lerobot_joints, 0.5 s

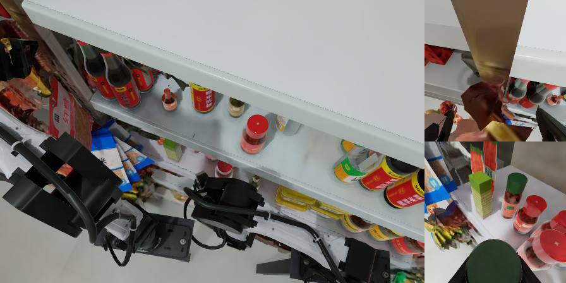R joints 76 169 54 78 37 22, 195 135 166, 74 48 -47, 56 -83 3, 46. L joints 64 90 96 -61 50 49, 277 500 684, 84 0 -54, -2 -100 -3, 92. Camera -56 65 1176, 37 6 -93, 15 -99 0
{"right_j1.pos": 76.1, "right_j2.pos": 169.4, "right_j3.pos": 54.4, "right_j4.pos": 78.3, "right_j5.pos": 37.1, "right_j6.pos": 21.6, "right_grip.pos": 50, "left_j1.pos": 63.7, "left_j2.pos": 90.4, "left_j3.pos": 96.0, "left_j4.pos": -61.3, "left_j5.pos": 49.6, "left_j6.pos": 49.3, "left_grip.pos": 100}

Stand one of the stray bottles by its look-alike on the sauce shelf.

{"right_j1.pos": 72.0, "right_j2.pos": 174.4, "right_j3.pos": 72.7, "right_j4.pos": 71.3, "right_j5.pos": 33.0, "right_j6.pos": 15.6, "right_grip.pos": 2, "left_j1.pos": 63.7, "left_j2.pos": 90.4, "left_j3.pos": 96.0, "left_j4.pos": -61.3, "left_j5.pos": 49.6, "left_j6.pos": 49.3, "left_grip.pos": 100}
